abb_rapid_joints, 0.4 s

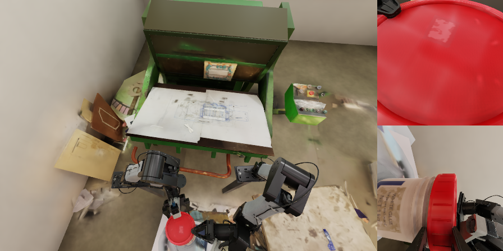R joints 144 106 33 40 50 -46, -231 16 230, 1 94 -34, 32 32 89, 29. L joints -99 125 11 75 59 35, -181 81 157, -91 -27 -32, -28 96 -1, 82. Camera -149 30 1021, 46 -1 -89, -4 -100 -1
T_ROB_R: MoveAbsJ [144.0,105.7,33.5,40.1,50.0,-46.0], vmax, fine, tool0;
T_ROB_R: g_MoveTo 28.9;
T_ROB_L: MoveAbsJ [-98.8,124.6,11.0,75.2,58.8,34.9], vmax, fine, tool0;
T_ROB_L: g_MoveTo 82.2;

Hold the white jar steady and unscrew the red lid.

T_ROB_R: MoveAbsJ [130.5,106.0,17.4,68.4,22.6,-72.2], vmax, fine, tool0;
T_ROB_R: g_MoveTo 23.9;
T_ROB_L: MoveAbsJ [-98.8,124.4,10.8,75.4,59.6,34.9], vmax, fine, tool0;
T_ROB_L: g_MoveTo 80.9;
